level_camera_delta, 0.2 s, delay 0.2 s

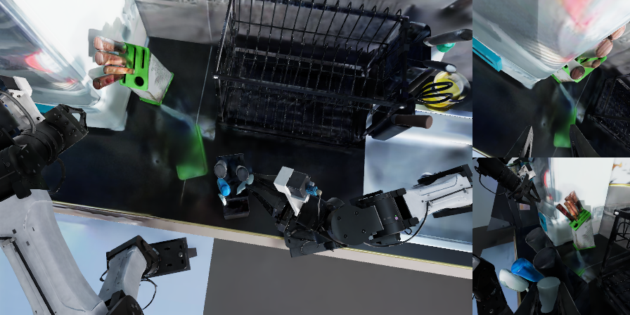R 38 564 113, -87 12 48, 49 11 87, 21. L -317 554 238, -1 73 68, 84 -37 40, 40. Camera 837, 1 96 28, 100 -1 0

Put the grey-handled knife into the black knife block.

R497511500500500502479 L500500500500500500501
